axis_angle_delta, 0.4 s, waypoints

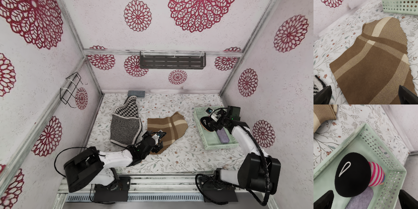R 359 -342 168, 68 8 -72, 60 -63 50, 92. L 250 54 110, 77 -43 -47, -61 -72 -34, 92. Camera -131 63 902, 64 -1 -77, 0 -100 2

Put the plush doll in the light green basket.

right position: -0.8 0.2 0.2; rotation: 0.21 0.97 0.07 3.1; gripper: 9.3
left position: 0.0 0.0 0.0; rotation: -0.73 -0.66 0.18 0.1; gripper: 9.3
